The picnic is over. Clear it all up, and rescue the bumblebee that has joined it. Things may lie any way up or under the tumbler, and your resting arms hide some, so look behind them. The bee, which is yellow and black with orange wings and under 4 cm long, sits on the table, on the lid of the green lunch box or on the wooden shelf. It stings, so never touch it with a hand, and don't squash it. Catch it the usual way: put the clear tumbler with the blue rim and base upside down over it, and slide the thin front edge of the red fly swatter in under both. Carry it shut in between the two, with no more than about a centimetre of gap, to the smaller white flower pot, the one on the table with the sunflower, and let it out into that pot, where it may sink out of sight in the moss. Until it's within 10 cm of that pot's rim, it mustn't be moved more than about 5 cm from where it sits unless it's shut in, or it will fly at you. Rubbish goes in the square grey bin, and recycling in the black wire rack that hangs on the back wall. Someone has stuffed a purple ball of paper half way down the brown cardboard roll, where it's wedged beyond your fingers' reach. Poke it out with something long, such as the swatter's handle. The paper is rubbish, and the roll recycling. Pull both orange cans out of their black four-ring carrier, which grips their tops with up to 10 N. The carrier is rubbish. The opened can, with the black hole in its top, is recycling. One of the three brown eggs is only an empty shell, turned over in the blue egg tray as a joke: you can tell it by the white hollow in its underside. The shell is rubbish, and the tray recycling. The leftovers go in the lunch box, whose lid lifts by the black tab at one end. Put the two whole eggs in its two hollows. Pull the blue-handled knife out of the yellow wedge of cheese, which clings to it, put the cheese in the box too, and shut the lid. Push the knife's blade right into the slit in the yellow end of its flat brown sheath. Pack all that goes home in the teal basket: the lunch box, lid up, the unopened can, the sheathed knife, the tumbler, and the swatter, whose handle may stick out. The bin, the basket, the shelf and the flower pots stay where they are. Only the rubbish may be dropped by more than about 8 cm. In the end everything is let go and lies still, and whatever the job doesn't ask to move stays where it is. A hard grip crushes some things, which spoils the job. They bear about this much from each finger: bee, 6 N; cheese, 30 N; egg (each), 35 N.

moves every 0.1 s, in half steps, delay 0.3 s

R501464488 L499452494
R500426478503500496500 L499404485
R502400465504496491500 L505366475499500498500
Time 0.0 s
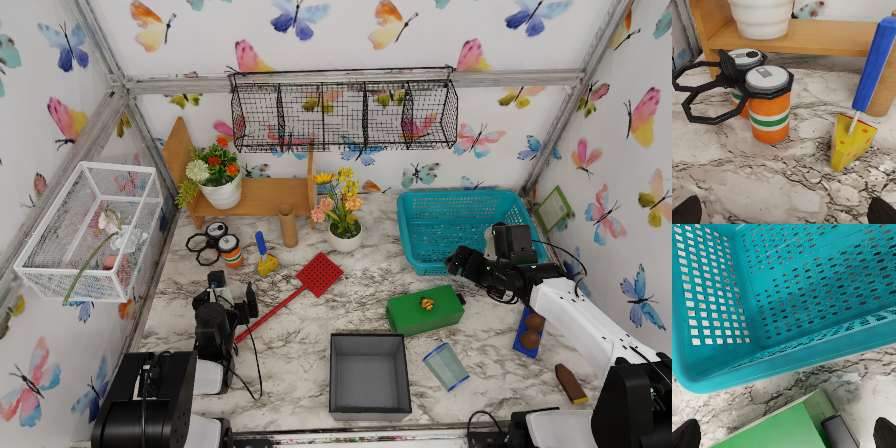C550 R573687380477577560586545475092 L431698373487527595599502513092

R507384456508492485500 L509372466487498497500
R507400440502488479500 L521432449458500497500
R508420428496484471500 L531474437436502497500
R512428422494482467500 L534490431424502496500
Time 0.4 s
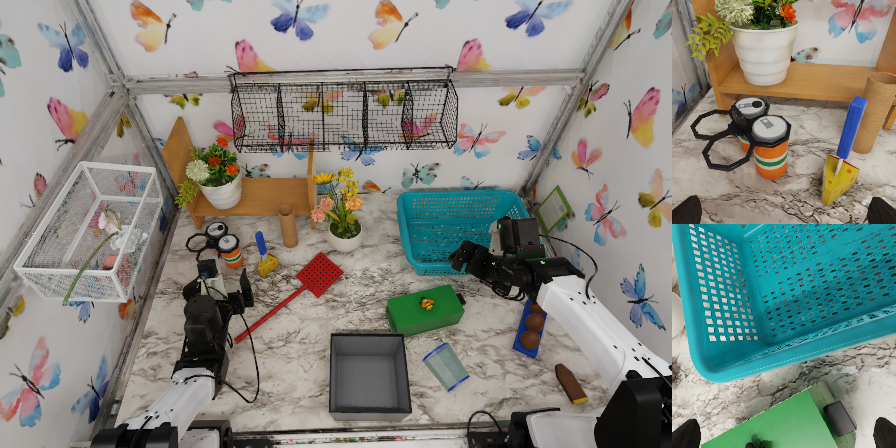C550 R573678378478576561586545476092 L431677372487517598599501513092

R515428420494480463500 L531490425422500497500
R519426418496480462500 L527482421423500499500
R519426418496482462500 L527476416426500500500
R521430419495482460500 L526468415428498501500
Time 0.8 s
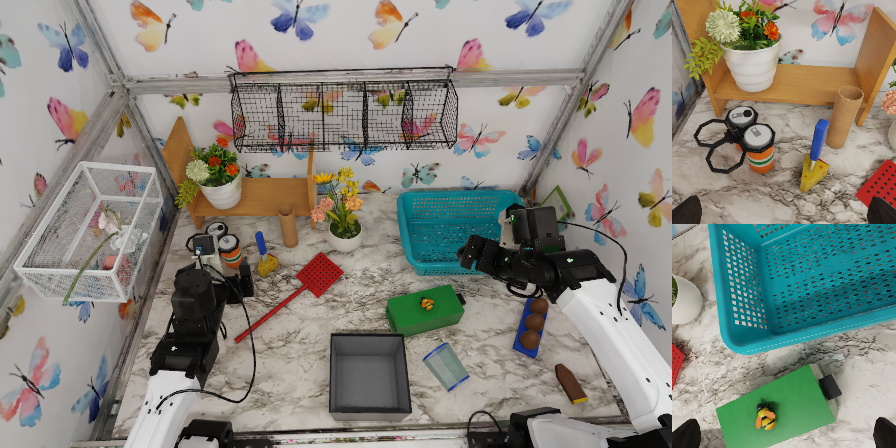C550 R573663370481577561592536483092 L438660366492534594600501509092

R522434421494482458500 L526466410431498502500
R525436422494482458500 L524460407433498501500
R526438424491482457500 L523456405433500501500
R523466445491490469500 L509478421452498502500
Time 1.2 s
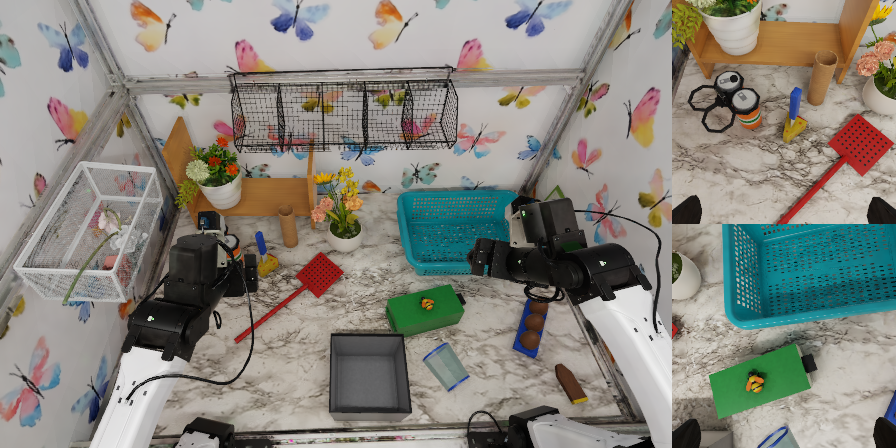C550 R574650360488578561598521493092 L445648358496559580600502504092

R520494465490496480500 L495506437468496503500
R519512479491500487500 L486530451477496503500
R511508487494500492500 L489518470486498503500
R507506492497500495500 L494508480494498501500
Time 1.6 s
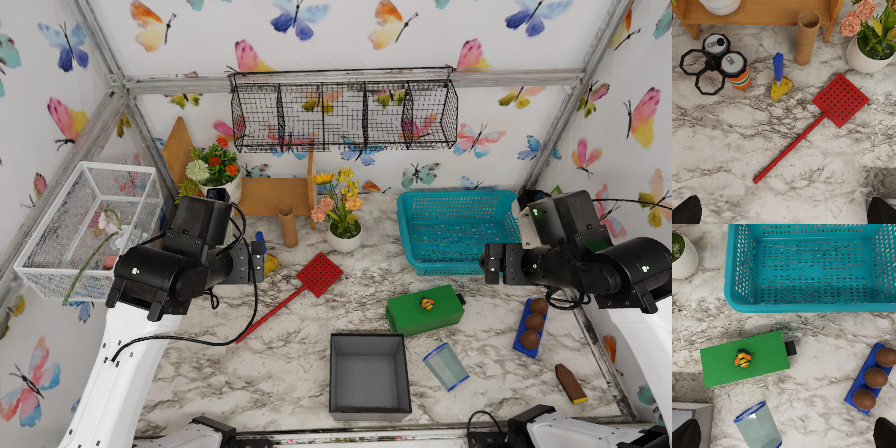C550 R575640351495580560600506501092 L450639350497578562600503501092

R506504495 L497502486
R504502495 L496500488
R503502496 L496500488
L497500490
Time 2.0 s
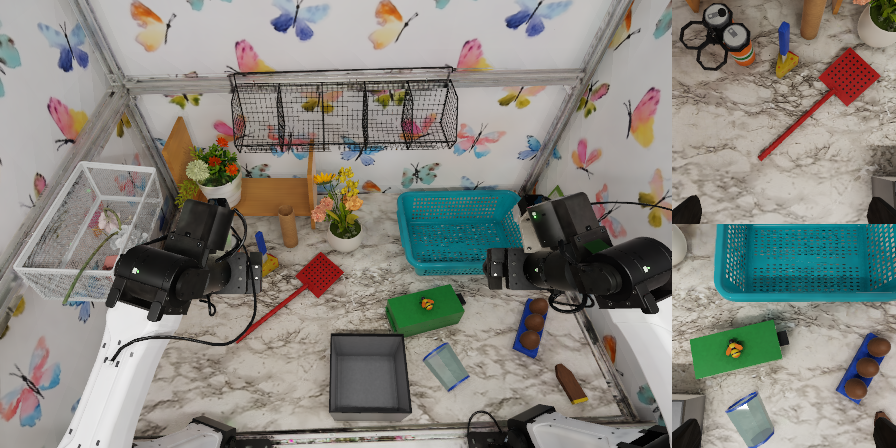C550 R576641350496581558600504501092 L449641347496581558600504502092

L499500494
hold
hold
hold
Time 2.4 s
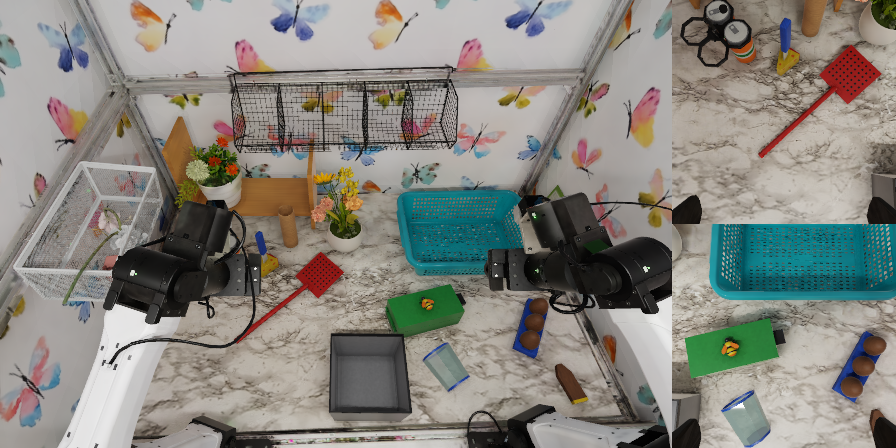C550 R576641350498582558600502501092 L449641346496581558600504502092

hold
hold
hold
hold
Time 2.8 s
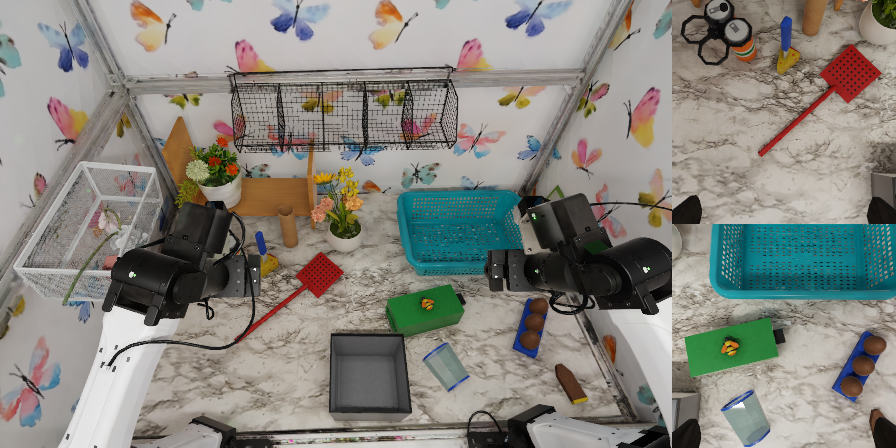C550 R576641349498582558600502501092 L448641346496582558600503503092

R490526489497492499500
R482552478496484500500
R474570471494478501500
R476544483500482504500
R473540487501482506500
R471548488501482506500
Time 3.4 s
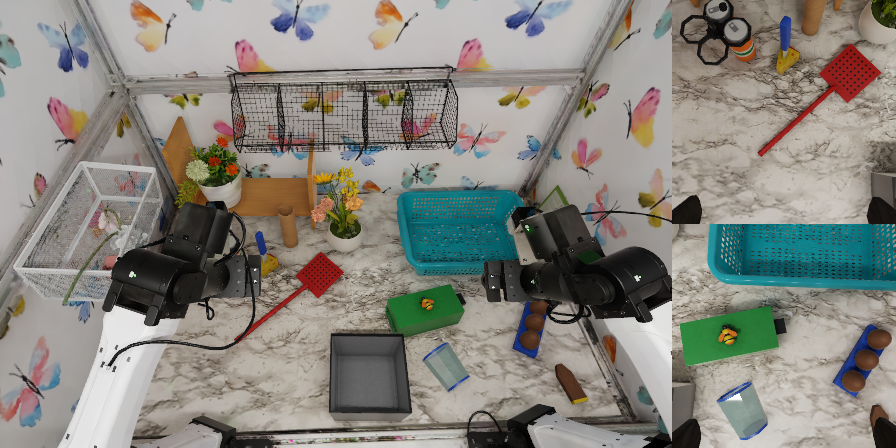C550 R575650345497584554600500506092 L449642346496582558600503502092

R471564479497480504500
R469568475496478505500
R467568476496478505500
R468566478496478505500
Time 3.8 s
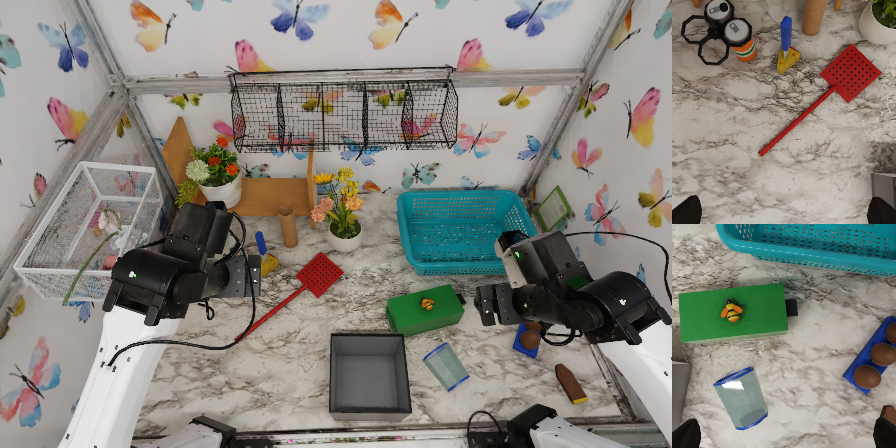C550 R573658341493585551599500514092 L448642346496582558600504503092

R467566476496478505500
R469566475497478506500
R468566474497478506500
R468568474497480506500
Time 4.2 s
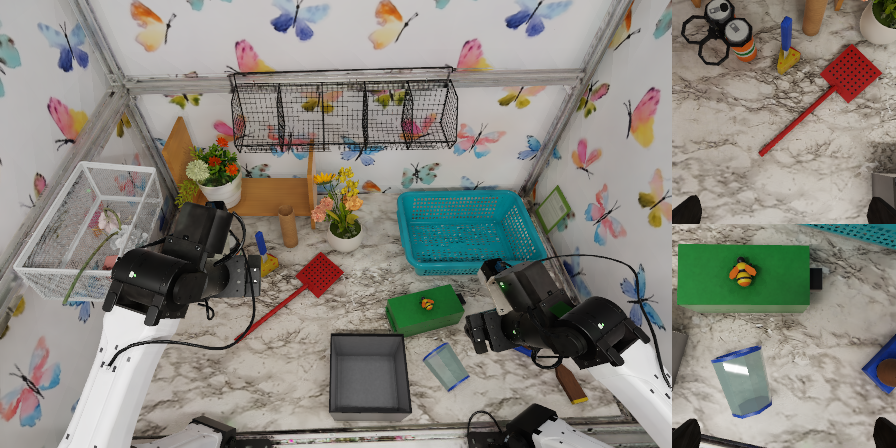C550 R570671336489588546597499525092 L448642346496581558600504503092

R467568474495480507500
R469566475494482505500
R475542486497490506500
R476532488497492508500
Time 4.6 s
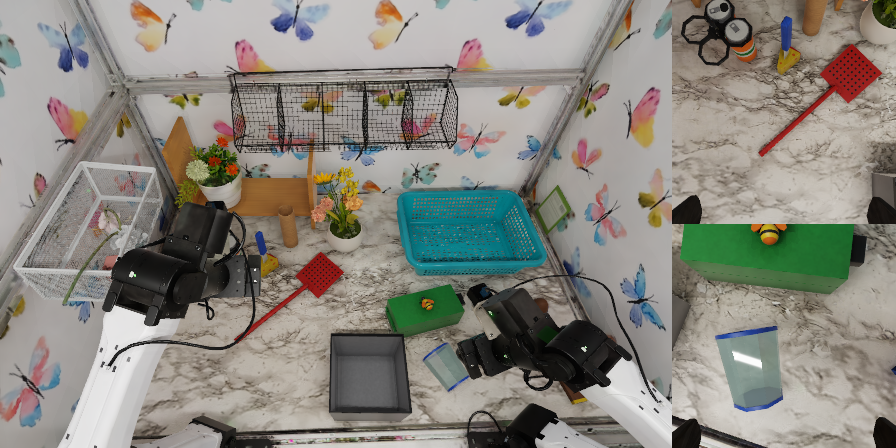C550 R567684330484589542593500536092 L448642346496581558600504503092

R478528491498494510500
R480532488496494509500
R480530488495496507500
R481522490497496506500
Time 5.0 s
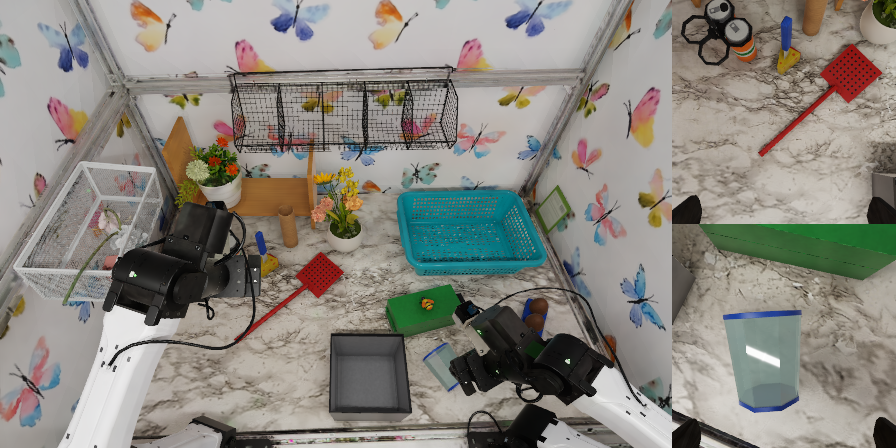C550 R565693326481590538590500544092 L448642346495582558600504503092

R482518491497498506500
R486514494497500506500
R488514495497500506500
R488510495497500506500
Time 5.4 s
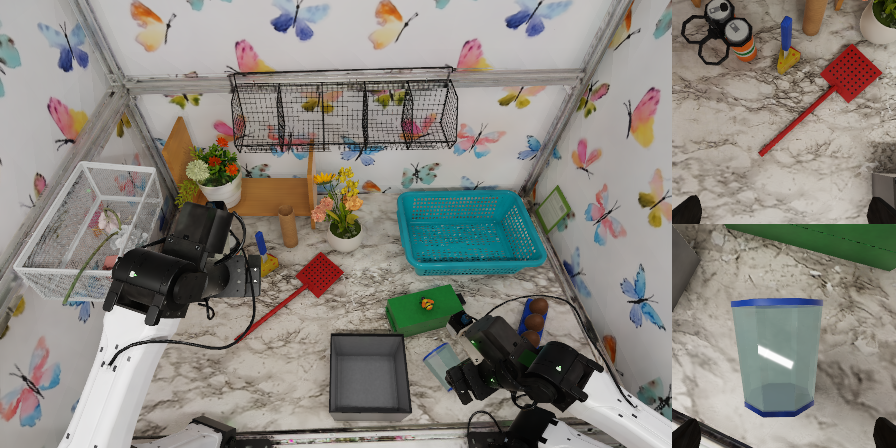C550 R563698324480591535588501548092 L448642346495582558600504503092

R493502499497500504500
R496494502498502501500
R497494504
R497494504
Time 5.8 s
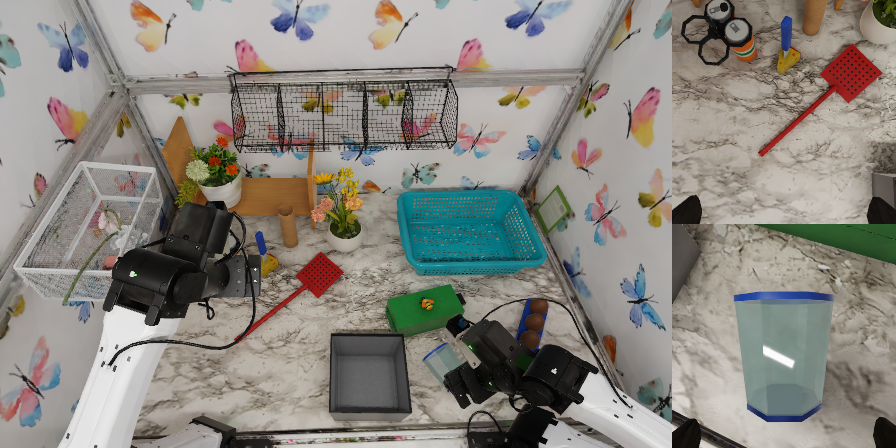C550 R563700323479591535587501549092 L448642346495582558600504503092

R496494502
R496492502
R497492504
R497492504
R496492502
R498494501
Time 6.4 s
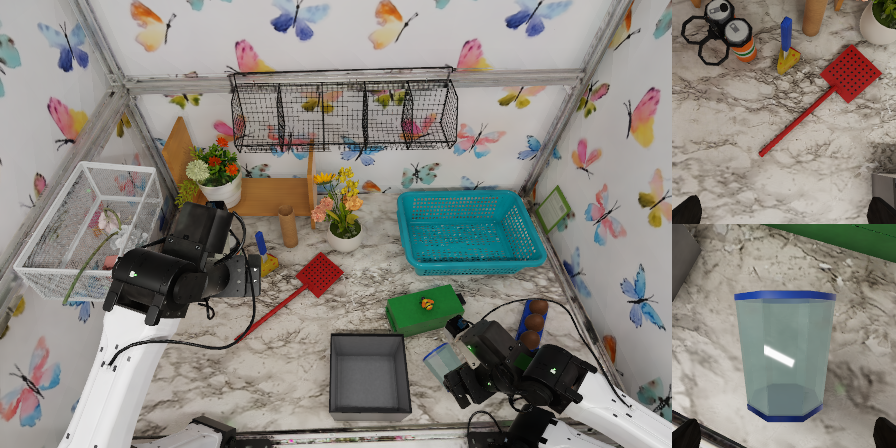C550 R563700323480592534587501549092 L449642346496581558600504503092

R500496500
hold
hold
hold
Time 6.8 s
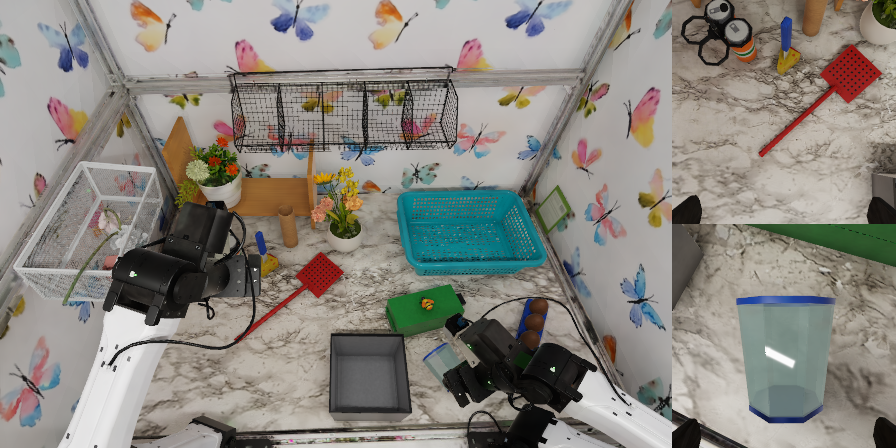C550 R562700323479592534588502548092 L449642346496581558600504503092

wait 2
R496528505
R493548508
R494564510498498501500
R496560509
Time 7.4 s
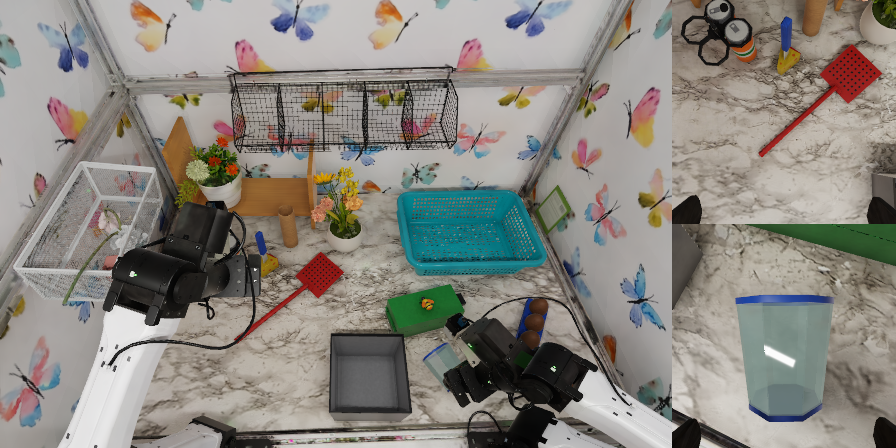C550 R562699323479592534588502548092 L449642346496581558600504503092

R491548514
R487540514502494504500
R489538513503494501500
R491532509
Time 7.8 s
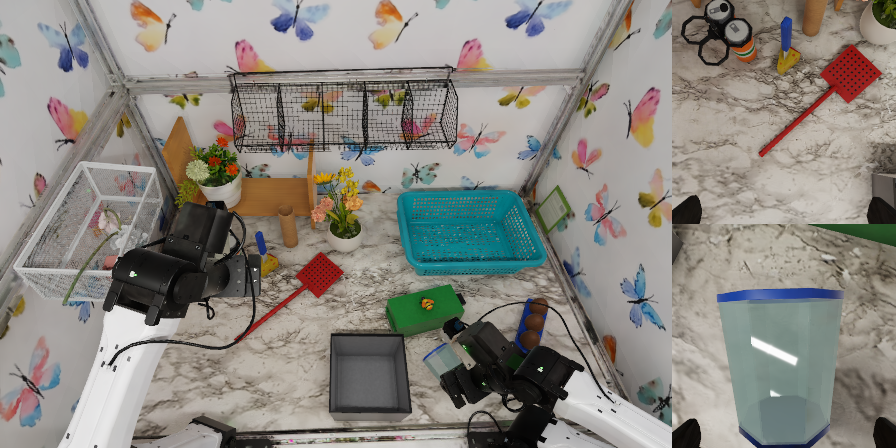C550 R562707324480592533589503546092 L449642346496581558600504503092

R491528509503494501500
R492526511504494500500
R494528510504494498500
R496528509504494498500
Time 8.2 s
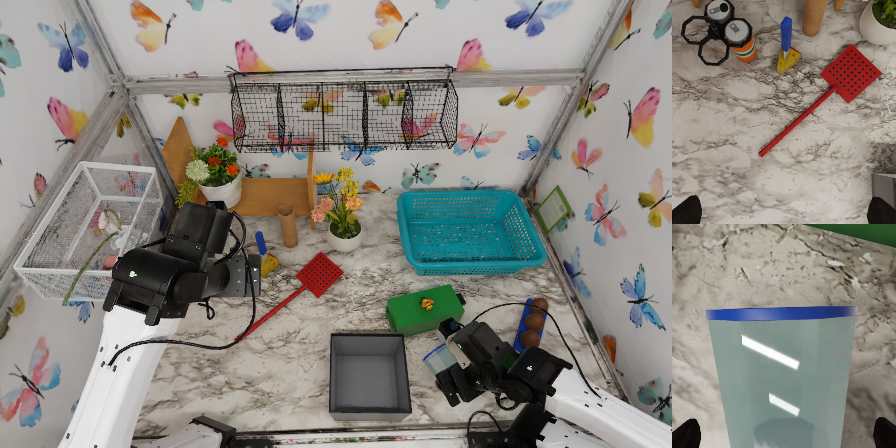C550 R561711326479592533588504546092 L449642346496581558600504503092

R497526508504496498500
R498520505
R501516502
R502514499
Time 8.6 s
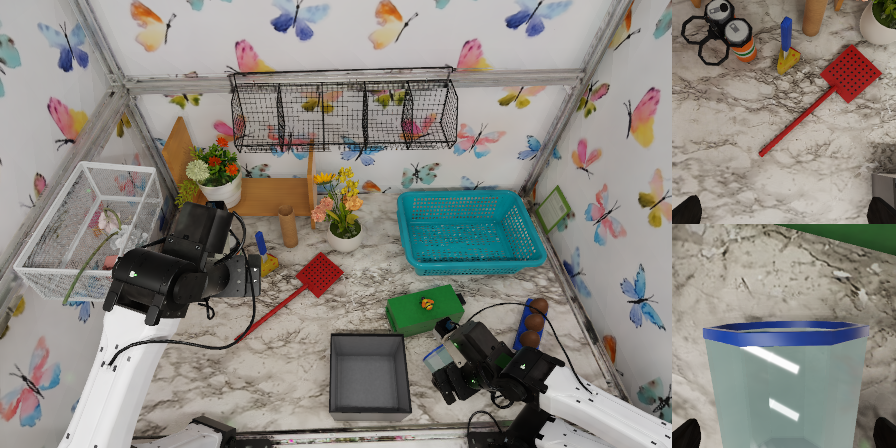C550 R560713328478592534588504547092 L449642346496581558600504503092

R503516496
R504516495
R504516495500496496500
R504514495
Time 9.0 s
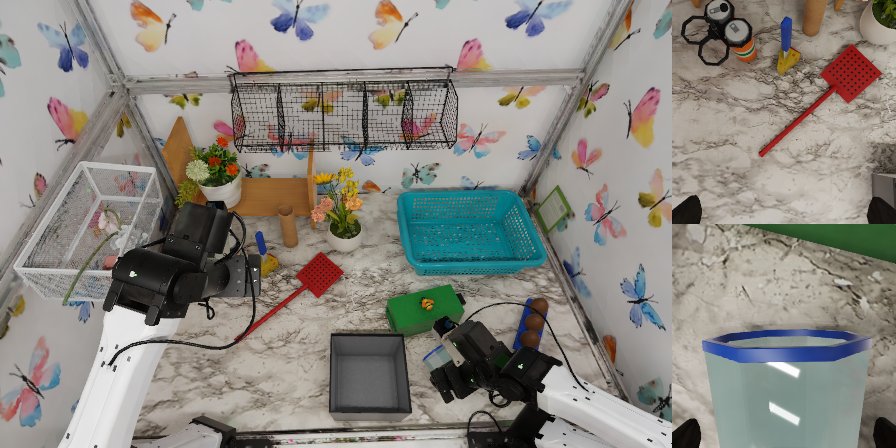C550 R559713329477591535588504547092 L449642346496581558600504503092

R501508497
hold
hold
hold
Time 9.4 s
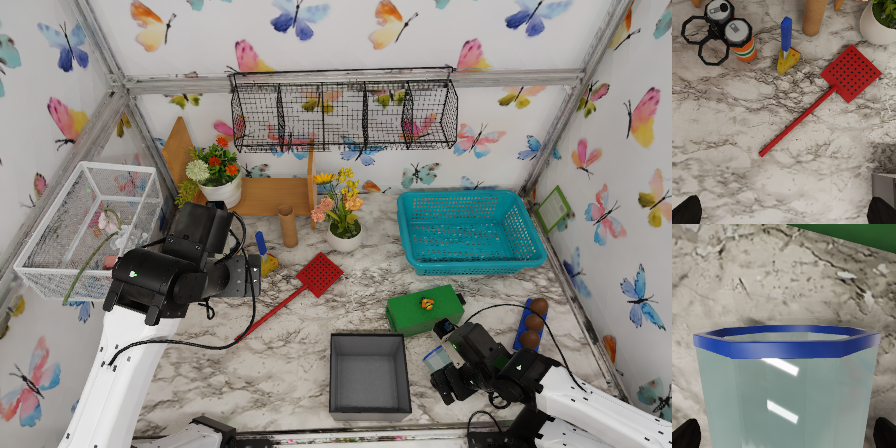C550 R560715328478591534588503548092 L449642346496581558600504503092

R502500499499500498460
R502500499499500498460
R502500499500500500460
R502500499500500500460
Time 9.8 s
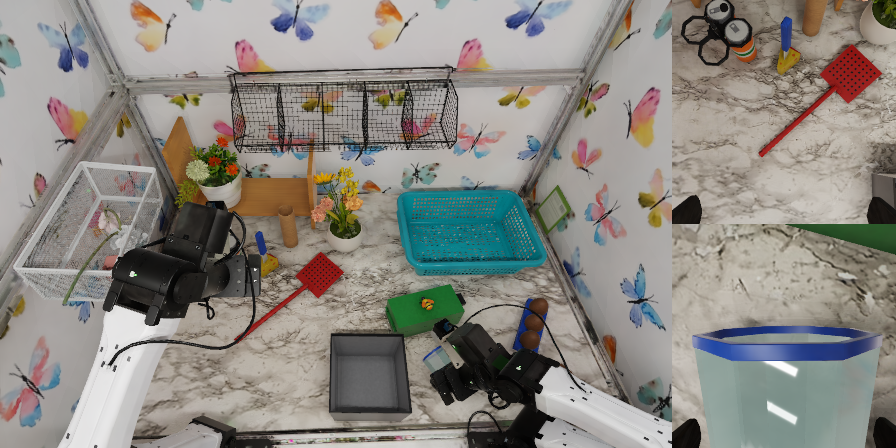C550 R560715328478591535588503548082 L449642346496581558600504503092

R502500499500500500460
R502502499499500498460
R502458499500498500490
R499414498
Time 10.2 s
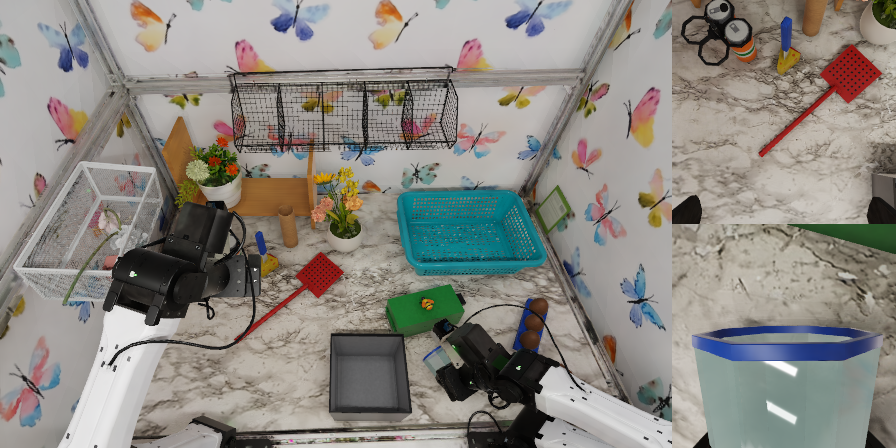C550 R560715328478591535588503548061 L449642346496581558600504503092

R503408501501486502490
R503418505503474505490
R516474492494460501490
R519512479487450497490
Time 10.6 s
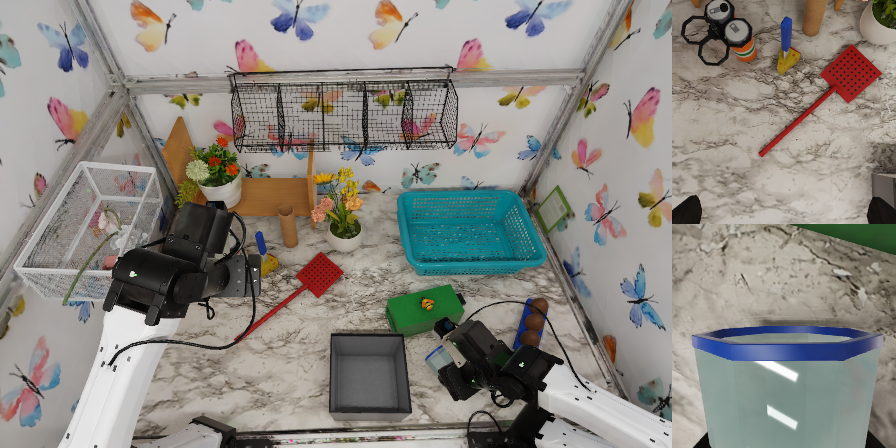C550 R559707329478591535586502550061 L449642346496581558600504503092

R504514482489440501490
R495510487494436505490
R490498494497434508490
R488486502504434512490
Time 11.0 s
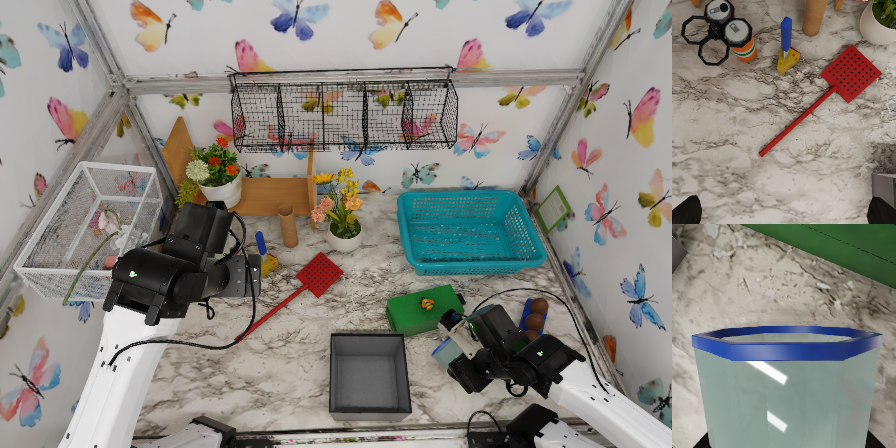C550 R564706329475593529578501563061 L449642346496581558600504503092

R487484505505434513490
R486482507507434514490
R486482507507434514490
R487482505506434515490
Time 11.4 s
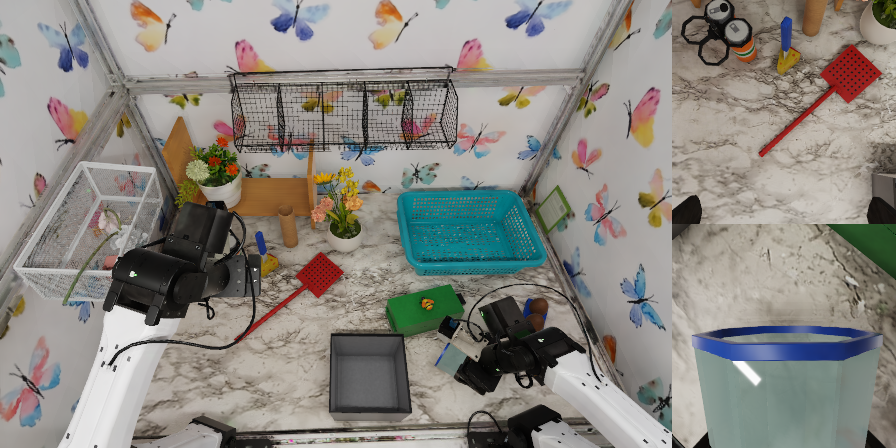C550 R566708328471594519561503579061 L449642346496581558600504503092

R488482504506436515490
R489482506506436515490
R490484503506438515490
R492486502503440514490
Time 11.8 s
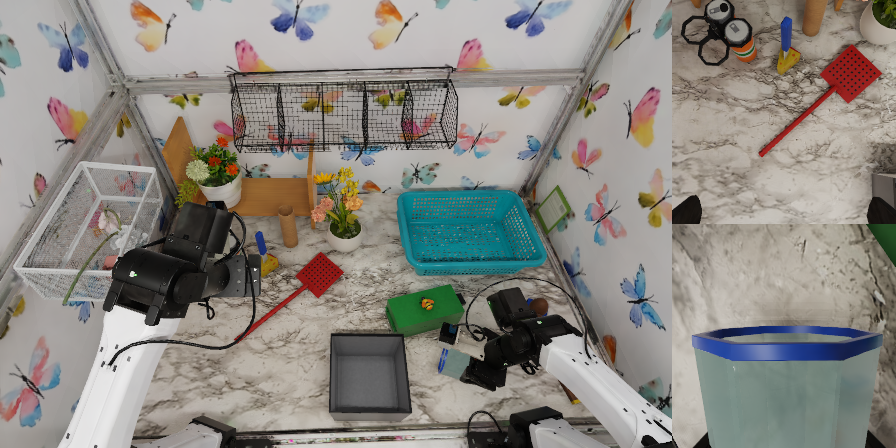C550 R567709329466594509536505593061 L449642346496581558600504503092

R491486500503446514490
R490488498503454514490
R489496497502468512490
R487500493500480513490
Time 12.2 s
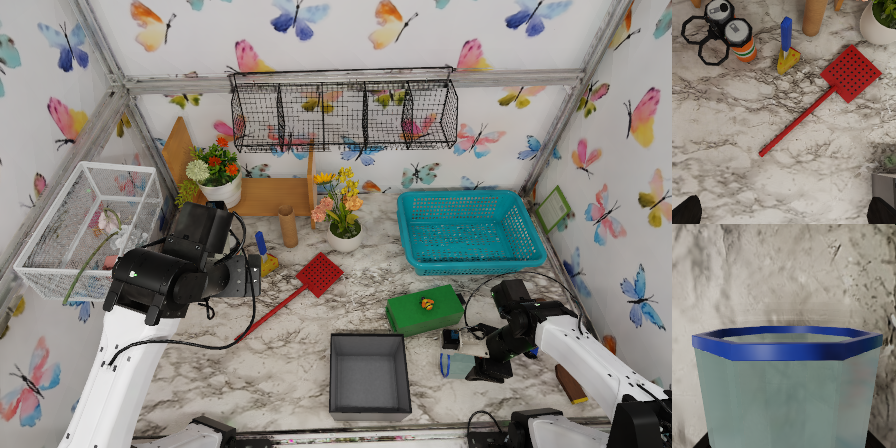C550 R569710330464593498505504600061 L449642346496581558600504503092

R487502496499490512490
R487506496499496512490
R486510491497498511490
R487512489494500510490
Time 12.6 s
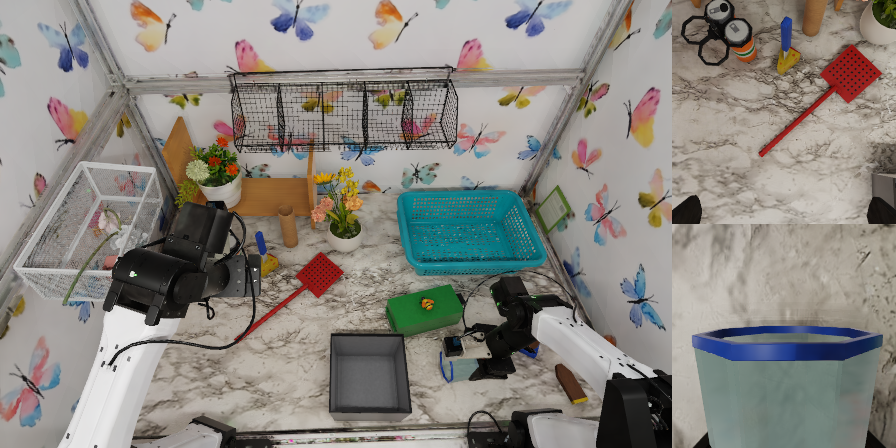C550 R569712330464593495492502600061 L449642346496581558600504503092

R486512491494500510490
R487508493496502509490
R489502492497502511490
R491500491496502509490
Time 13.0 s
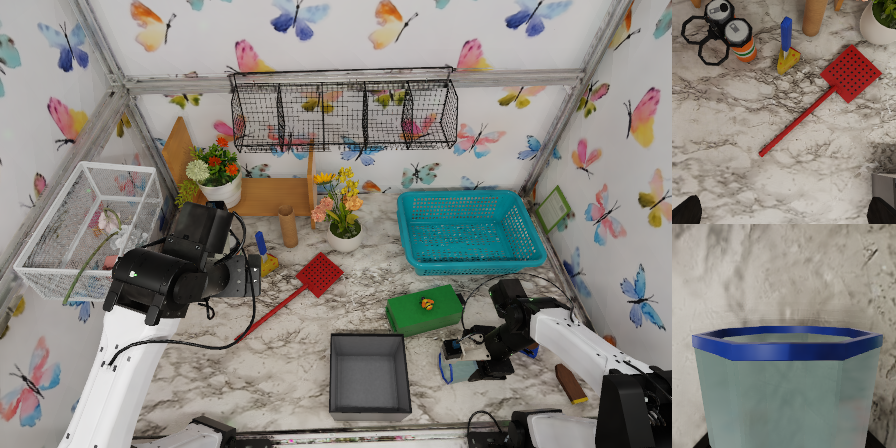C550 R569714330464593495490501599061 L449642346496581558600504503092

R493498490495502507490
R492498488495502507490
R493498490495502507490
R493498490495502507490
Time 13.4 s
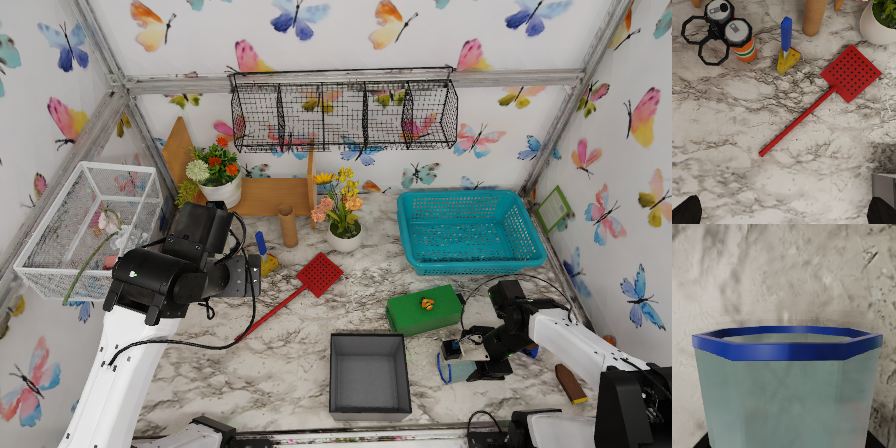C550 R569715330462593495490501599061 L449642346496581558600504503092

R494498492496502505490
R494498492496500505490
R495496494
R497496495
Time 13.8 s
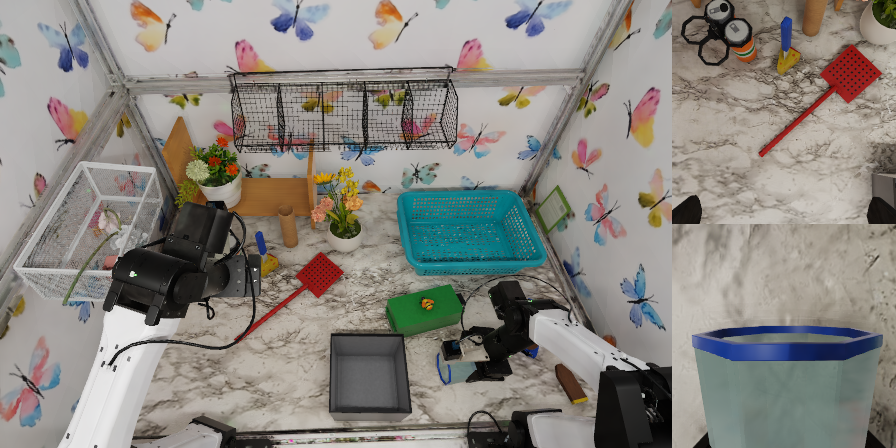C550 R568715330461592495490501599061 L449642346496581558600504503092

R498498496
hold
hold
hold
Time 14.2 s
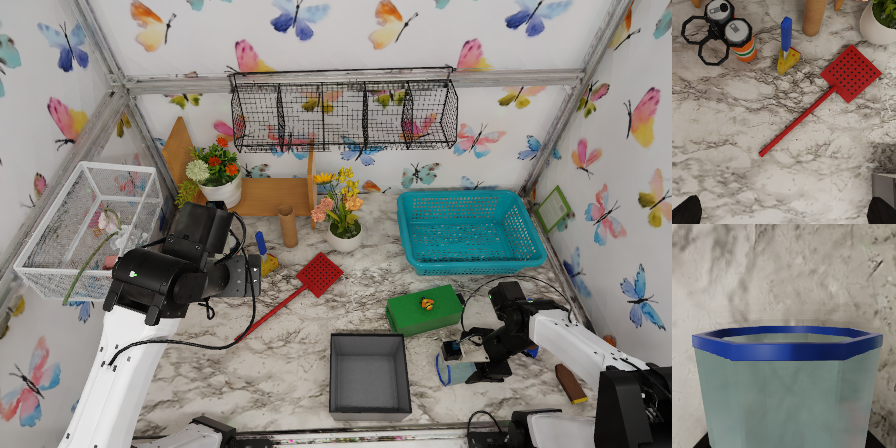C550 R568715329460591494490502599061 L449642346496581558600504503092

hold
hold
R499498503502500499531
R499498503502500499531
R499498503502500499527
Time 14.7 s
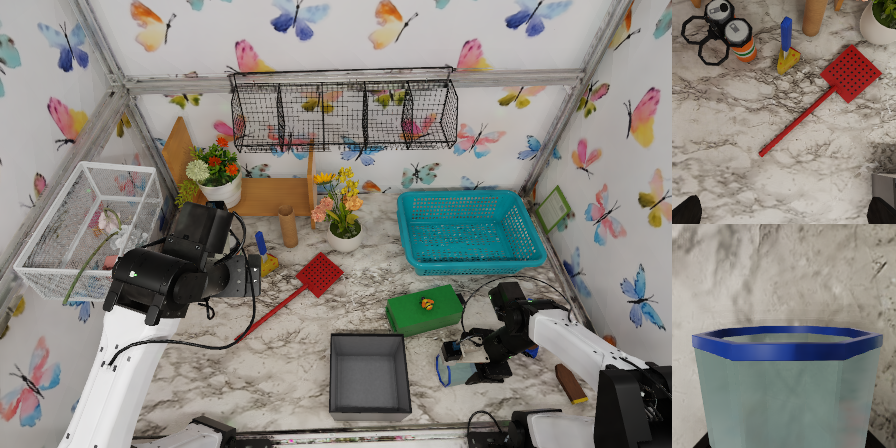C550 R568715328459591493490503599061 L449642346496581558600504503092

hold
R502498504
R502498504
R502498504
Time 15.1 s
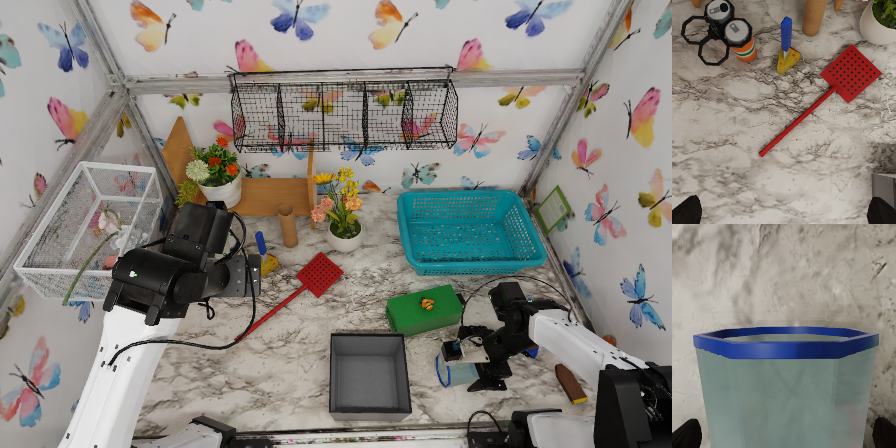C550 R568715328459591493490503599091 L449642346496581558600504503092

R516466505
R530434507
R541408506
R544404493
R528440476479522498500
R514474470462550497500
R505498470447584498500
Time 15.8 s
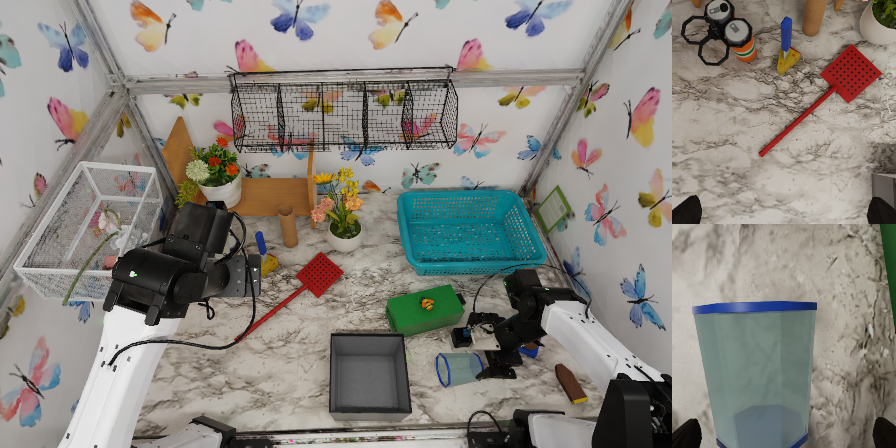C550 R572704333459591499493498600091 L449642346496581558600504503092

R503502480441610494500
R503504489436628493500
R503504492433638492500
R504504495433642492500
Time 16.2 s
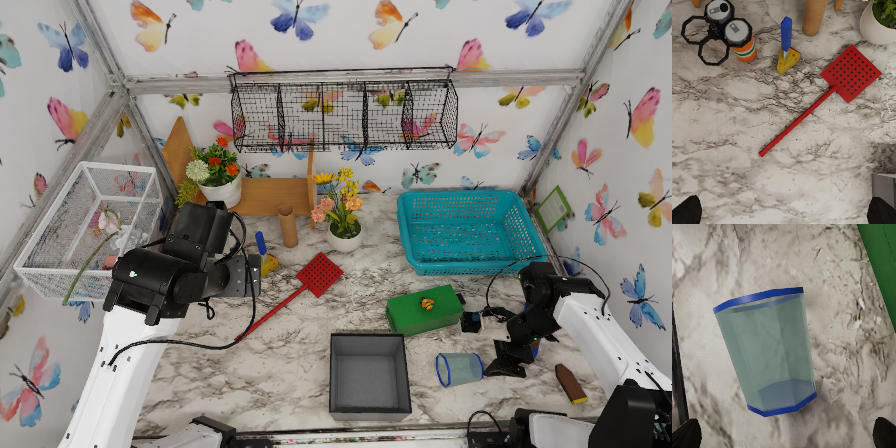C550 R574698331458591496517513598091 L449642346496581558600504503092

R504504495433644492500
R505504497432646490500
R504504498432648490500
R504504498432648490500
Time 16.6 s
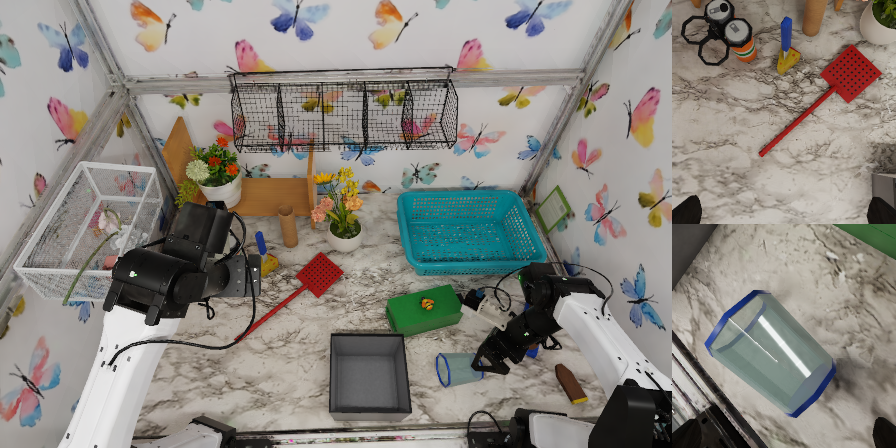C550 R574698331457590495571537561091 L449642346496581558600504503092

R504504500432648490500
R504504500432648490500
R504504500432646490500
R504504500435644491500
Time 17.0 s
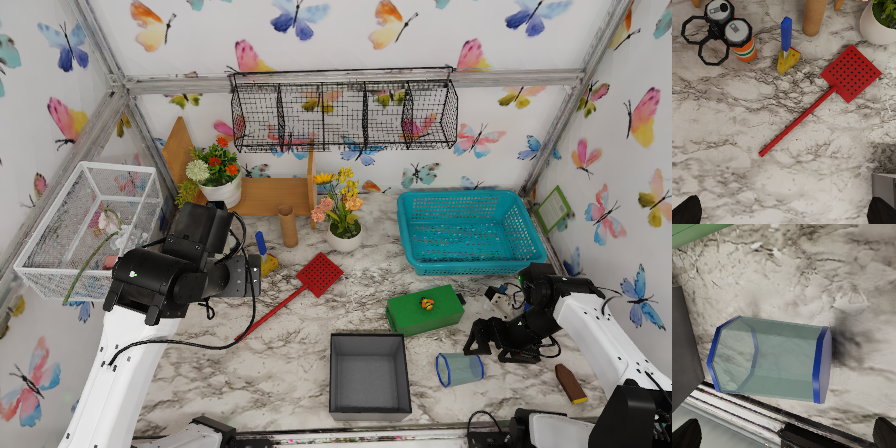C550 R575699332457590496590542488091 L449642346496581558600504503092

R505504502436640490500
R505504502444624491500
R504504503451610492500
R504504503465576493500
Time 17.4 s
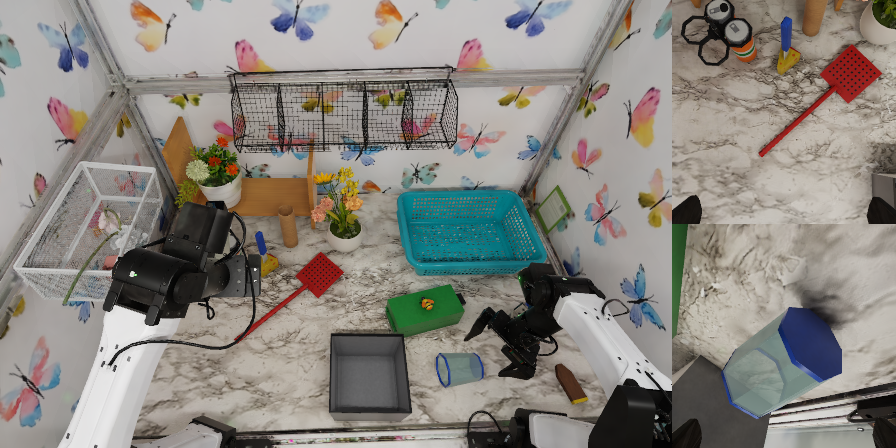C550 R576699332458591496559524423091 L449642346496581558600504503092

R504504503479546495500
R505504502489524497500
R505504502494512497500
R505504502496506497500
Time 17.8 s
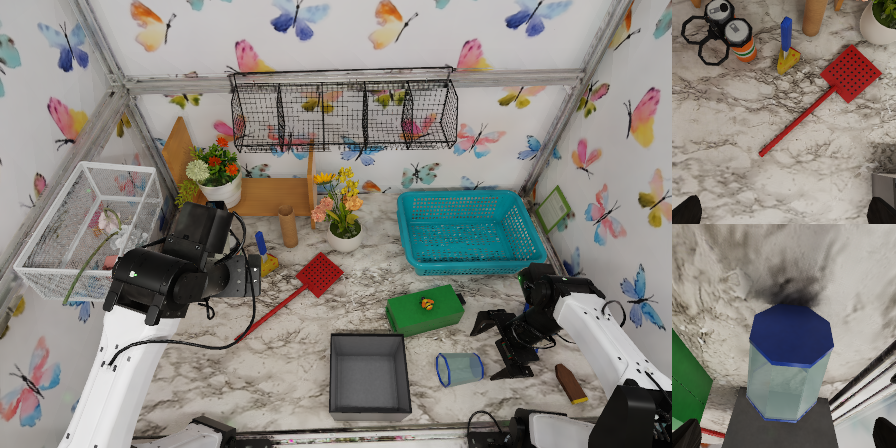C550 R576699331458591496514502401091 L449642346496581558600504503092

R505504502
R505504502
R505504502
R505502502
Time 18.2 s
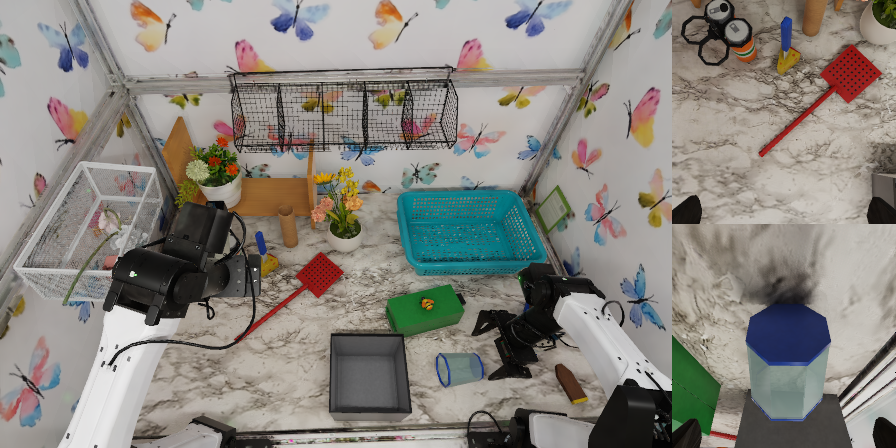C550 R576699331458591496509500400091 L449642346496581558600504503092

R505502502
R503502501
hold
hold
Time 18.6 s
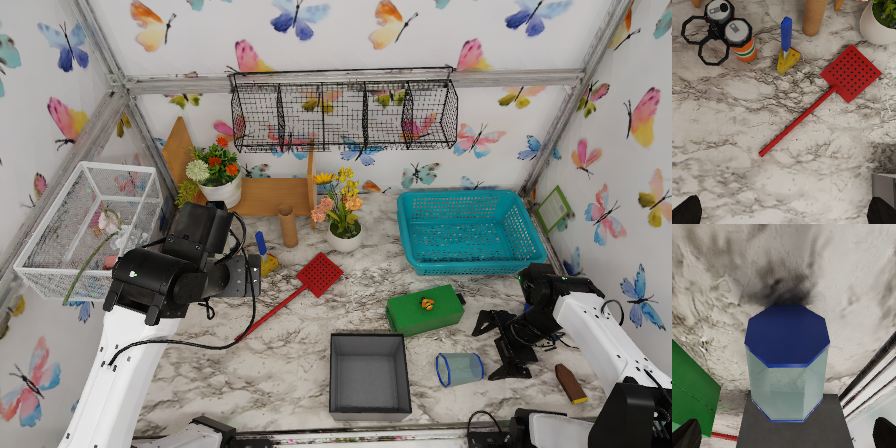C550 R576699331458591496509500400091 L449642346496581558600504503092

R489528497499498498500
R478556493499494498500
R470576486497494499500
R477562490
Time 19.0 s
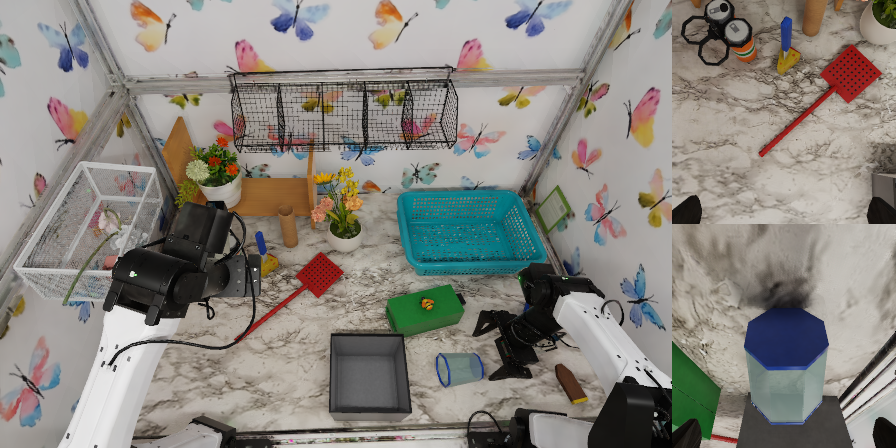C550 R577700331459591496509500400091 L449642346496581558600504503092

R478550500
R478544505504500503500
R481540498
R482536496
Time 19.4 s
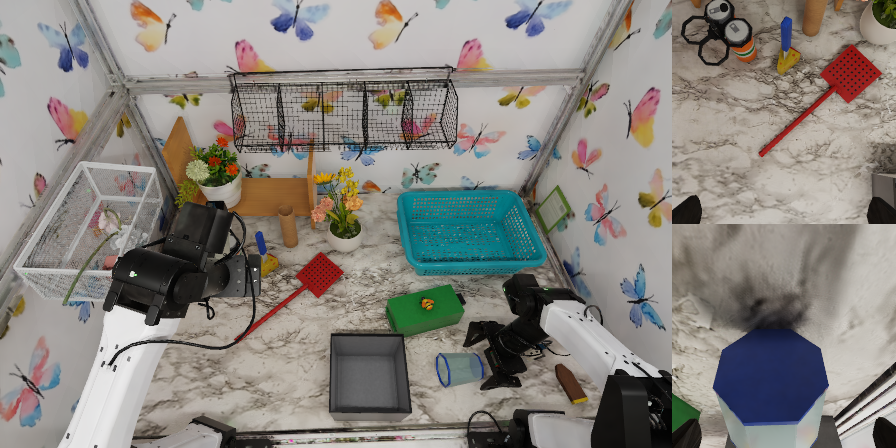C550 R573709329460591493512497401091 L449642346496581558600504503092

R480530497
R478530493
R480528492
R486520494
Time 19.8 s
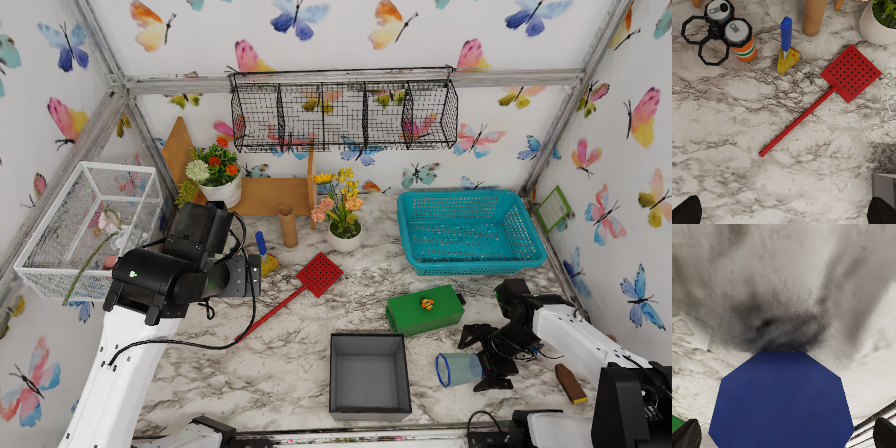C550 R572714330460592494512498401091 L449642346496581558600504503092

R493506499501502502500
R498492505503504501500
R498492501
R498492501
